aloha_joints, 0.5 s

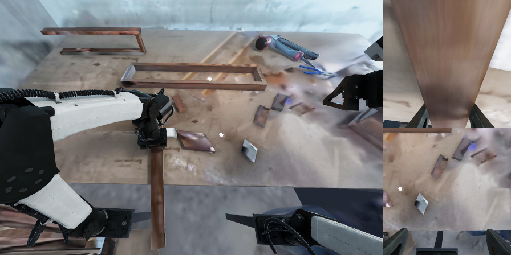R joints -14 78 99 -84 -5 -12, 276 -362 313, 47 -2 -88, -1 -100 1, 94. L joints -29 109 71 -60 3 -39, 260 157 28, -15 2 -99, 18 -98 -5, 48. Camera 47 0 560, 51 3 -86, 3 -100 -1
[-0.499, 1.904, 1.238, -1.049, 0.052, -0.685, 0.51, -0.240, 1.354, 1.727, -1.464, -0.093, -0.207, 1.00]

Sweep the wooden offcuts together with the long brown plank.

[-0.575, 1.918, 1.303, -1.104, 0.109, -0.694, 0.05, -0.240, 1.354, 1.727, -1.464, -0.093, -0.207, 1.00]
